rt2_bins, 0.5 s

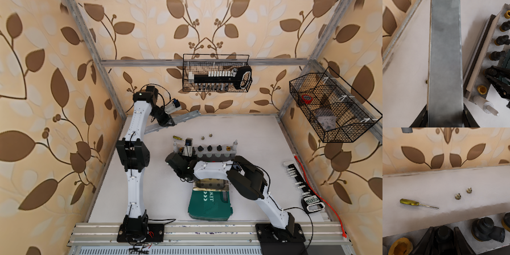R 386 86 111, 94 -19 -28, -20 -98 1, 26. L 482 186 223, 22 -52 -82, -91 -42 3, 38. Camera -144 71 879, 67 1 -75, 0 -100 -1

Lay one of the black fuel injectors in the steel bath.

0 130 127 183 134 120 124 255 128 128 128 128 128 128 255
